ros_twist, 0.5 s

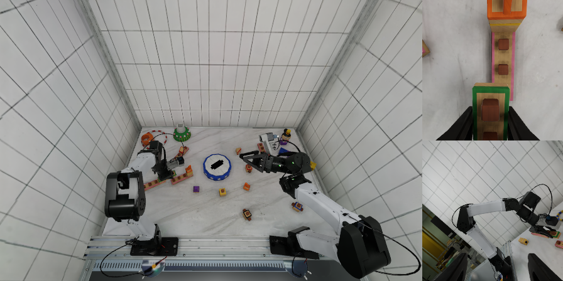R 243 -68 355, 11 98 16, 71 4 -71, 62. L 327 281 70, 18 -23 -96, -89 -45 -6, 31. Camera -129 61 893, 65 0 -76, 0 -100 0

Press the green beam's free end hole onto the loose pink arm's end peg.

right_twist: {linear: {x: 0.000, y: 0.000, z: 0.000}, angular: {x: 0.00, y: 0.00, z: 0.00}}
right_gripper: {position: 0.063}
left_twist: {linear: {x: 0.004, y: 0.000, z: 0.001}, angular: {x: -0.01, y: -0.01, z: 0.00}}
left_gripper: {position: 0.000}
